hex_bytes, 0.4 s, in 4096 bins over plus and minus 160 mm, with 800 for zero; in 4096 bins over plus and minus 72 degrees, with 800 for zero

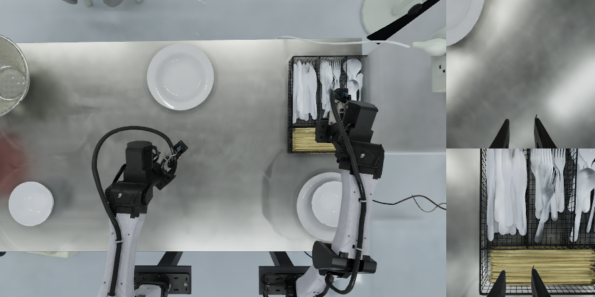R 288 813 97, 0 91 41, 100 0 0, 23. L -187 821 -17, 16 94 29, 67 12 -73, 23. Camera 961, -2 100 2, 100 2 0

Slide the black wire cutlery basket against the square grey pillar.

7EB7F480E7FD7F9800BDF800800800800800800BDC
